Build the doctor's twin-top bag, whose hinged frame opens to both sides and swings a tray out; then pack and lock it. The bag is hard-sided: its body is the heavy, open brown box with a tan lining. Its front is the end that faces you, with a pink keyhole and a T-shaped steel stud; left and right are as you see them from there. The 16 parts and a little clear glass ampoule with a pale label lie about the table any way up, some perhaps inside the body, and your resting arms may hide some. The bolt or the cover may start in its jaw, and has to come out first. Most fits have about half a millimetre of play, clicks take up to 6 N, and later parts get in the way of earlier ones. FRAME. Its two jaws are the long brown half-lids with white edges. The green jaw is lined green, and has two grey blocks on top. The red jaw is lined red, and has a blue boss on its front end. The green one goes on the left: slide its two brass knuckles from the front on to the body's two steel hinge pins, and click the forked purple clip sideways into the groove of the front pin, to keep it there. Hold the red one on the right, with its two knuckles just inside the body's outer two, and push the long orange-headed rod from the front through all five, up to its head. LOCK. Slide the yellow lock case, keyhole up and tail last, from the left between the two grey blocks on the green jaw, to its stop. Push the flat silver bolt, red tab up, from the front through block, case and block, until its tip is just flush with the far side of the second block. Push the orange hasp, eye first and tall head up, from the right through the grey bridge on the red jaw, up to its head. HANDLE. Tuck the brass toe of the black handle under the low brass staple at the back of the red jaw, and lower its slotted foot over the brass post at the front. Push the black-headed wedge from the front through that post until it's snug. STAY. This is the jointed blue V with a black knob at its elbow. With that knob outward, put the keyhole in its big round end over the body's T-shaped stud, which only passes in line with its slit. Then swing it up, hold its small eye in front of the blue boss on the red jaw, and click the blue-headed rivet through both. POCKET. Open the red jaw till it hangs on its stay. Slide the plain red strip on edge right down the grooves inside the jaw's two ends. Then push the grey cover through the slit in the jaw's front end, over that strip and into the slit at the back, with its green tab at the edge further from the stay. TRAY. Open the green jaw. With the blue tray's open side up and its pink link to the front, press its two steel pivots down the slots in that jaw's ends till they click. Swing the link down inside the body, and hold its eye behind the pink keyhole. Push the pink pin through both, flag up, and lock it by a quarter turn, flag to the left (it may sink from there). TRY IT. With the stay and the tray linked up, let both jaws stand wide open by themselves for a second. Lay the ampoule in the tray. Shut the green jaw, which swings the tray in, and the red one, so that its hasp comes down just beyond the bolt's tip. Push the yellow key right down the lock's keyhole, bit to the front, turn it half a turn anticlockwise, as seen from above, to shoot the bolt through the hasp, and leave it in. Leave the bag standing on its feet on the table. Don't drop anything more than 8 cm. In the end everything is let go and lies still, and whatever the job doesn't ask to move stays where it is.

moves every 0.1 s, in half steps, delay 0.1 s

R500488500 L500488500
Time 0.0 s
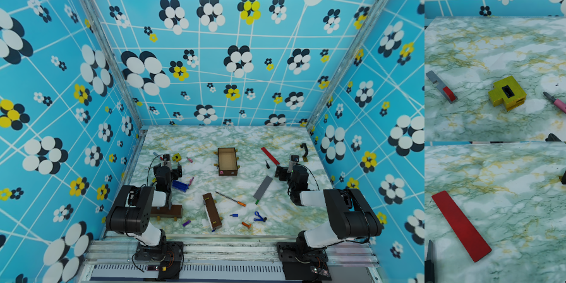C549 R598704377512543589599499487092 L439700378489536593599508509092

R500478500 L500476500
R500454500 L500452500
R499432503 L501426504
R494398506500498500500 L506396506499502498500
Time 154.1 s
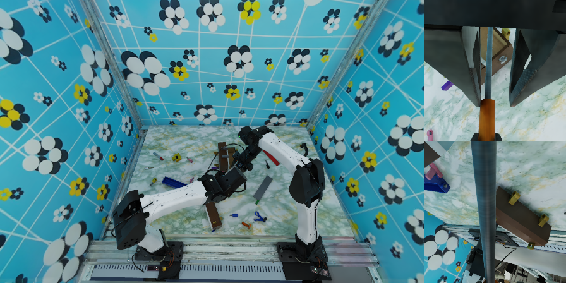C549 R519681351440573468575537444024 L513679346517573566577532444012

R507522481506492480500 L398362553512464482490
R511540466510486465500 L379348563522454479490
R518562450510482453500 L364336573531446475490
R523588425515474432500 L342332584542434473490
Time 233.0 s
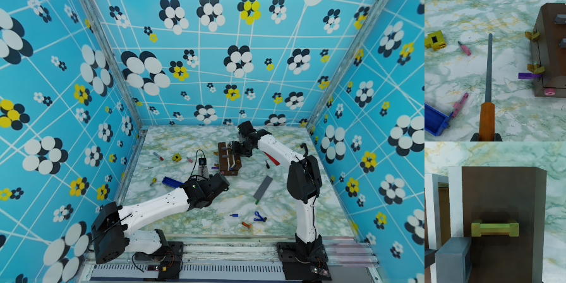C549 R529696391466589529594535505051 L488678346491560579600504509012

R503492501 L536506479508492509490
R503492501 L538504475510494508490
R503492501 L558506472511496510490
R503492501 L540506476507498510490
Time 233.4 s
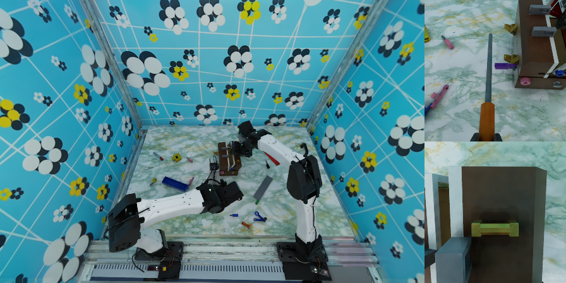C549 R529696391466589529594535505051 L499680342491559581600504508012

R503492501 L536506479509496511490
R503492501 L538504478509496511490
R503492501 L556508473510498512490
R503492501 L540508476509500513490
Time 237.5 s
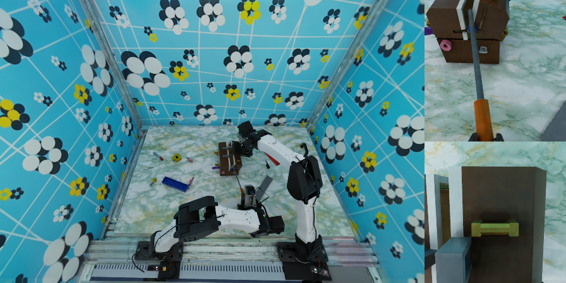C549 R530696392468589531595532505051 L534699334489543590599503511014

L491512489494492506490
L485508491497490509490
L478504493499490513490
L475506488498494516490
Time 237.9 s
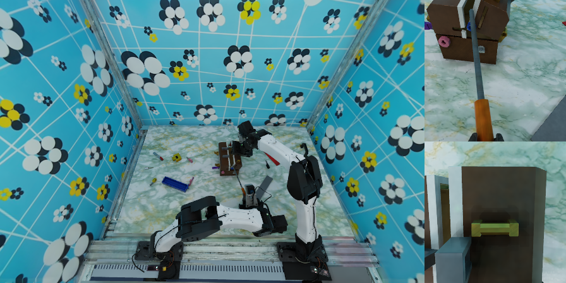C549 R530696392468590531595532504051 L536698334488545589599497515014

L474508482500498519490
L476508475500502519490
L480508470500504519490
L480508470502504521489
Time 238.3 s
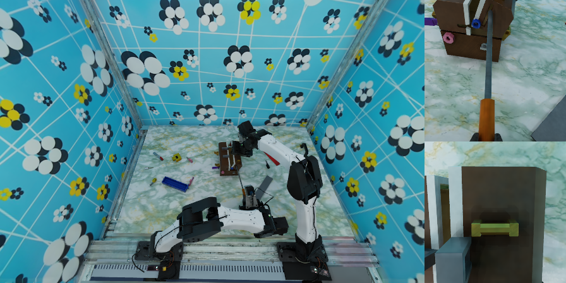C549 R530696392468590531595532504051 L536698332487545588598495517012

L477508469500504522489
L477508472500504522489
L478510474500504522490
L478512485500504522490
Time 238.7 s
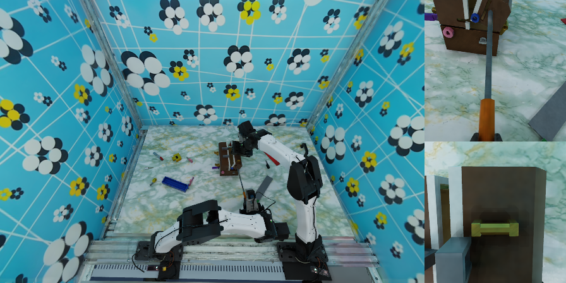C549 R530696392468589531595533503051 L536698328489545588599495515012

L480516494500504522490
L484520501499504520490
L488528503496506519490
L492532503495510518490
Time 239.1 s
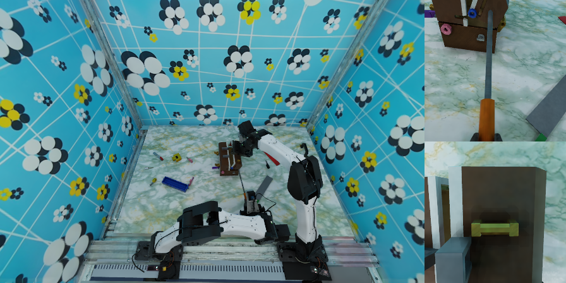C549 R530695392467589531594534503051 L537698327490546588599494514012

R498506501 L493534504494510516490
R500508500 L491524504495508515490
R498508501 L493516507496506512490
R500508500 L491514508496506512490
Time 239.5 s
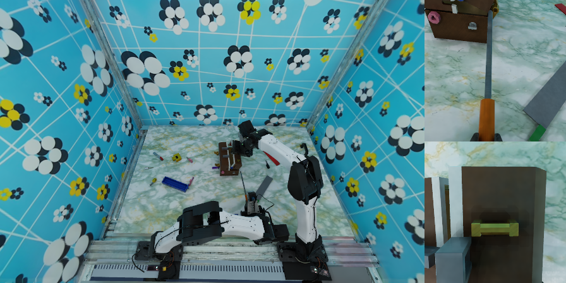C549 R530695392467589531594534502051 L539703327494548587599494510012

R498508501 L488514508497506514490
R498508501 L488512508497506514490
R500508500 L488510508499506513490
R500508500 L487506506499504513490
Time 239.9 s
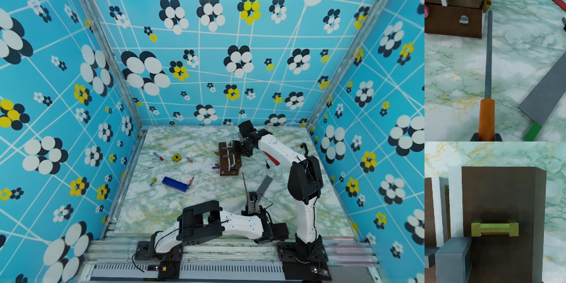C549 R530695392467589531594534502051 L541705328496550586600494508012

R500508500 L483506507499504513490
R498508501 L482502505499502513490
R498508501 L479500504500502514490
R500508500 L478498503500500514490
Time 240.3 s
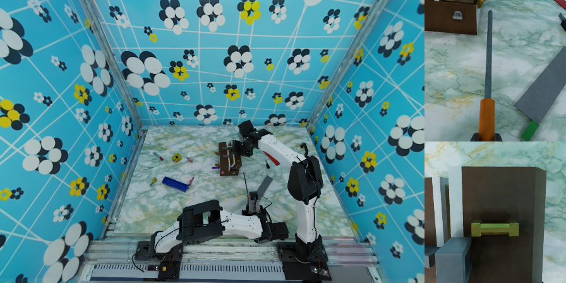C549 R530695392467589531594534503051 L542706328498551586600493506012

R500508500 L478496503502500513490
R500508500 L476496504502500513490
R501508502 L476496504502500513490
R500508500 L476496504502500513490
R500508500 L476496504502500513490
R500508500 L476496504502500513490
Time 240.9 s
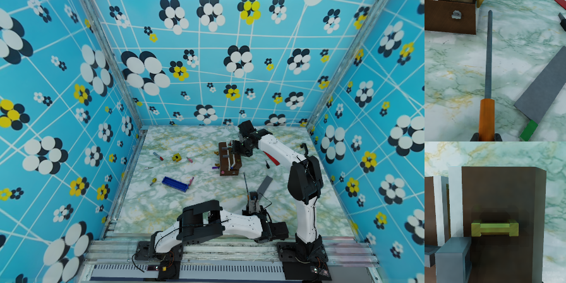C549 R529695392467589531594534503051 L542706328498551586600494506012

R501508502 L478496503502500513490
R501508502 L478494503500500512490
R501508502 L478494503500500512490
R501508502 L478494503500500512490
R500508500 L481494503500500512490
R500508500 L481494503500500512490
R500508500 L482494502501500509490
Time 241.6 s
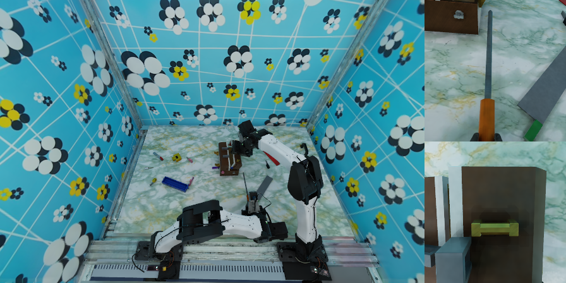C549 R529695392467589531594534504051 L541707328497551586600496506012

R501508502 L484492501501500509490
R500508500 L487492502502500506490
R500508500 L488492500502500506490
R501508502 L488492500
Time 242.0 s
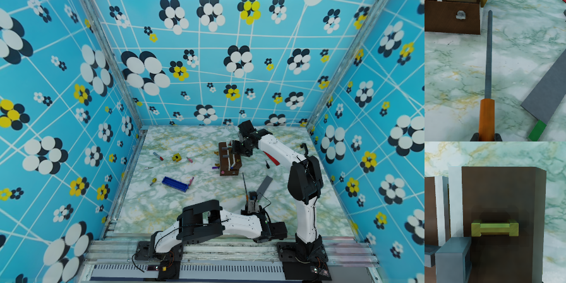C549 R529695392467589531594534504051 L540707328497551586600497506012

R501508502 L489492502
R501508502 L488492500502500506490
R501508502 L488492500
R500508500 L488492500502500506490
R501508502 L489492502
R500508500 L487492509500500507490
R500506500 L485494517500502507490
R504508502 L482496524500502507490
R507508503 L488498525
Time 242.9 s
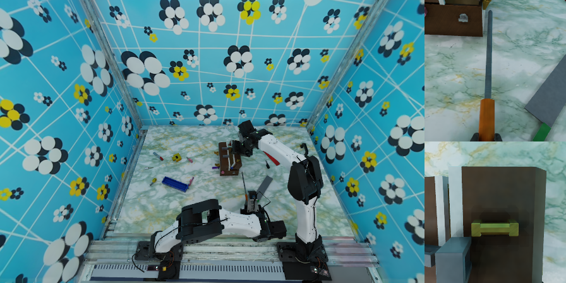C549 R529695392467589531594534504051 L539707330496551586600499506012

R507506503 L495498522498502501490
R509506503 L499498517498504501490
R509506503 L500498512
R508506502 L502496513
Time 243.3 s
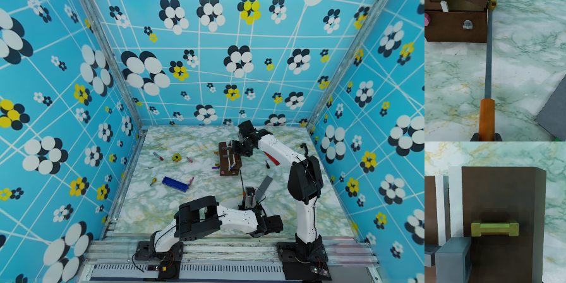C549 R529695392466589531594534505051 L537707333495552586600501505012

R506506501 L503496515
R506506501 L500496514
R507506500 L499496510
R506506501 L501496504
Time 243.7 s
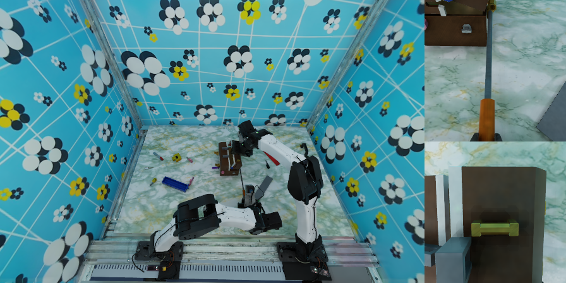C549 R529695392466589531594534505051 L537707335495552585600502505012

R506506501 L503496501
R507504503
R508504502
R508504502
R506504501
R506504501
R506504501
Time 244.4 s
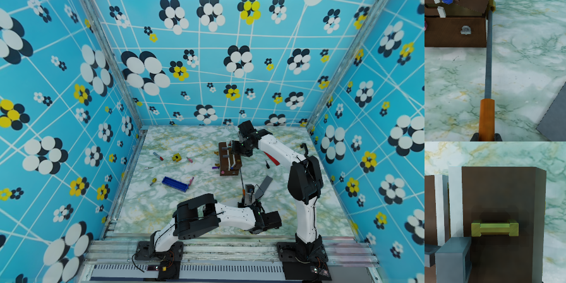C549 R529695392466589531594534505051 L537706336496552585600502504012

R507504503
R507504503
R506504501
R506504501
R506504501
R506504501
R506504501
R506504501
R506504501
R506504501
R504504499
R503502501
hold
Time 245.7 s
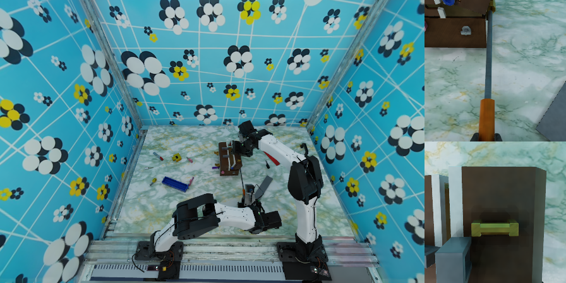C549 R530695392466589531594534505051 L537706335496552585600502504012

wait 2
L501500504
L500498507498500501490
L500498507
L501498504
L504498502
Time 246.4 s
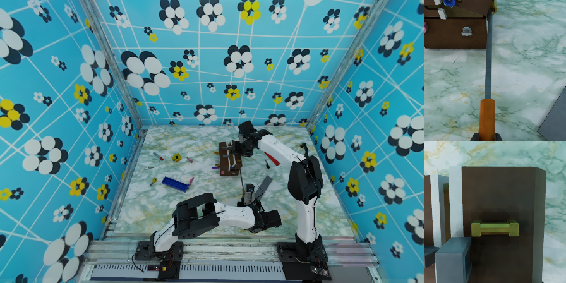C549 R530695392466589531594534505051 L536706336495552585600502504012

L503498501
L503496501
L503496501
L504496502
L504496502
L504496502
L504496502
L503496501
L503496501
L503496501
L503496501
L503496501
L503496501
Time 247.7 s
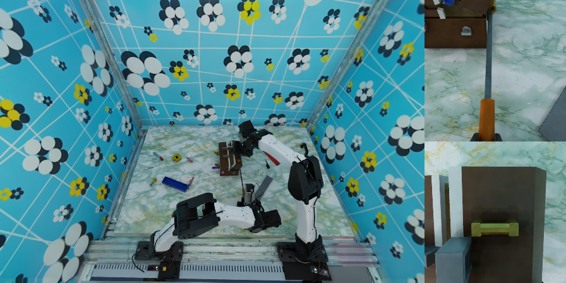C549 R530695392466589531594534505051 L536706336495553585600503504012

L503496501
L504496502
L503496501
L503498501
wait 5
L503498505
L501498509
L500500512
L499502513
L500502514
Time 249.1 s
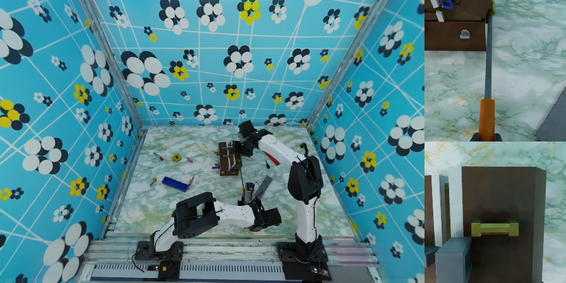C549 R530695392467589531594534505051 L537706338496553585600502504012

L498502518
L498502516
L497502517
L497500517
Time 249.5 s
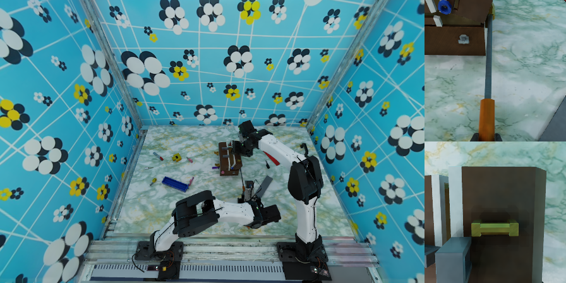C549 R530695392467589531594534505051 L537706340496553585600501504012

L497500517
L497500517
L497500517
L495500518501500502490
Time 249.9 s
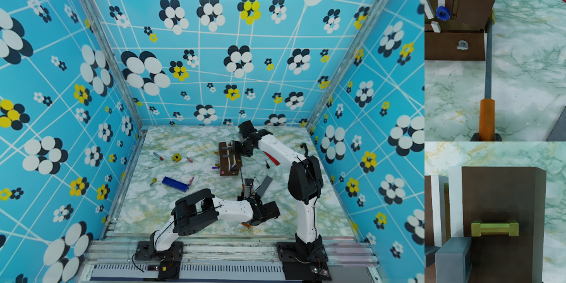C549 R530695392467589531594534505051 L537706343495553585600502504012

L495500518
L495500518504500502490
L493500519
L494500520
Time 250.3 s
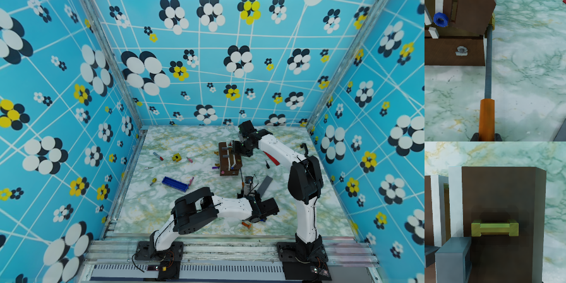C549 R530695392467589531594533505051 L537706345495553585600501505012

L494500520
L493500519
L495500518
L494500520
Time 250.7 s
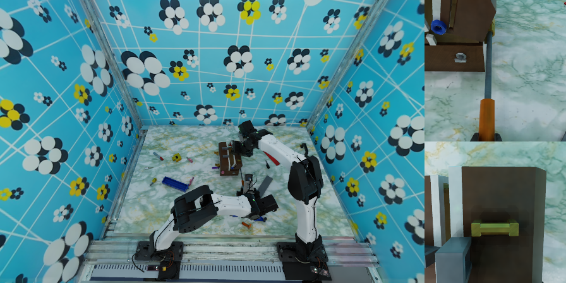C549 R530695392467589531594533505051 L537706348495554584600502504012

L495500518
L494500520
L494500520
L496500519
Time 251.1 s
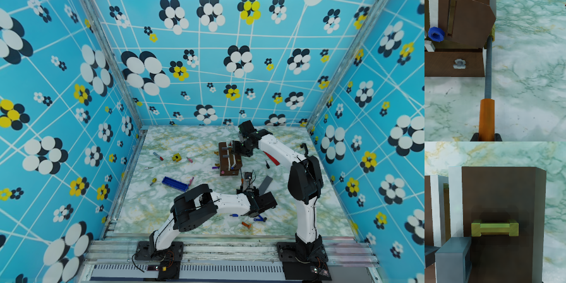C549 R530695392467589531594533505051 L536705350496554584600502504012

L494500520
L495500522
L495500525
L495500529506498498490
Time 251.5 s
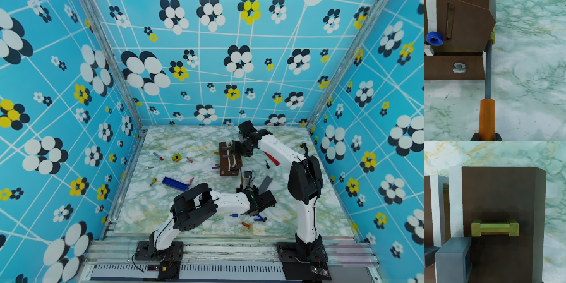C549 R530695392467589531594533505051 L536705351496554584600503503012

L496500534506496498490
L495500537506496498490
L495500544506496498490
L500500500500500500490
L500500500
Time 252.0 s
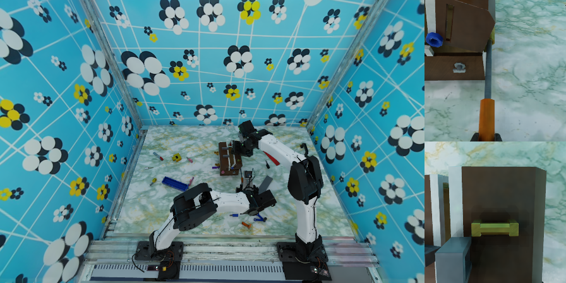C549 R530695392467589532594533505051 L536705352496554584600503503012

hold
hold
hold
L500500500
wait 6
L499500506
L498500511503498501490
L498500518
L497500521504496499490
L497498528504496499490
L498498533504496499490
L497498535506496498490
L496498541506496498490
L497498547506496498490
L497498550506496498490
L497498554506496498490
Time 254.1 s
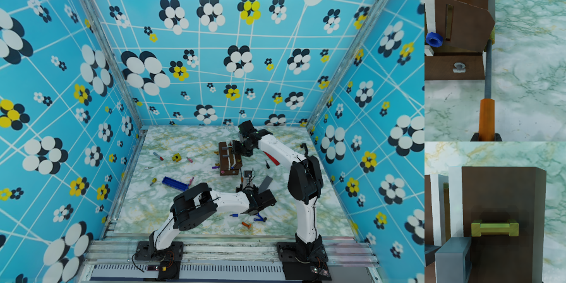C549 R530695392467589532594533505051 L536705352496554584600503503012

R501502497 L497498557505496497490
R501502494 L498498559507496496490
R503504493 L500500500500500500490
R503504491 L500500500
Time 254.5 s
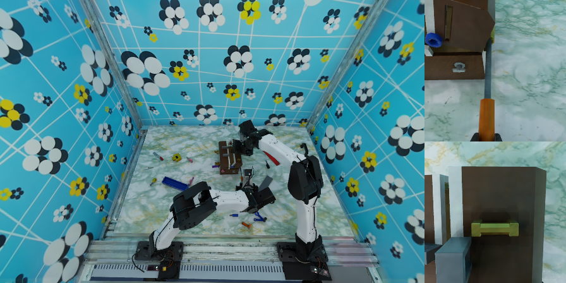C549 R530695393467588533594534505051 L536706353496555583600504502012

R502504489
R502504489
R502504489
R502504489 L500500500
R502504489
R502504489
R502504489
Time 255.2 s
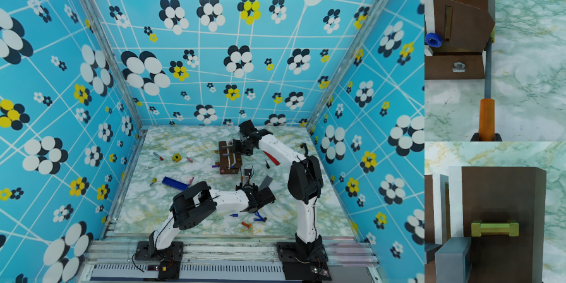C549 R530695393467588533594534505051 L536706353496556583600504502012

R501502490
R501502490
R501502490
R501502490
R501502490
R502502492
R502502492
R502502492
R502502492
R502502492
R502502492
R502502492
R502502492
R502502492
R502502492
R502502492
R500502493 L502502496
R498504494 L504502495503502501490
R501504497 L503502493504500499490
R503504501 L501504494
R501504502494500499490 L501504494506500498490
R501504504 L502504492506500498490
